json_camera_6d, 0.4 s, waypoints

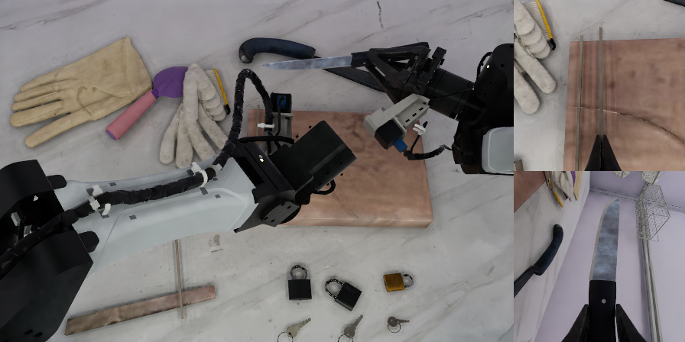R 175 -165 729, -84 -47 28, -13 -32 -94, 26. L 22 -7 738, 0 -21 98, 100 7 2, 2. Camera 723, 2 -44 -90
{"right": {"position": [0.175, -0.165, 0.729], "rotation": [-0.533, 0.819, -0.212, -0.126, -0.324, -0.938], "gripper": 0.026}, "left": {"position": [0.022, -0.007, 0.738], "rotation": [0.070, -0.976, -0.209, 0.998, 0.068, 0.016], "gripper": 0.002}}

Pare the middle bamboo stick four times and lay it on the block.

{"right": {"position": [0.174, -0.165, 0.729], "rotation": [-0.535, 0.818, -0.209, -0.123, -0.321, -0.939], "gripper": 0.000}, "left": {"position": [0.022, -0.008, 0.751], "rotation": [0.037, -0.961, -0.272, 0.999, 0.034, 0.016], "gripper": 0.000}}
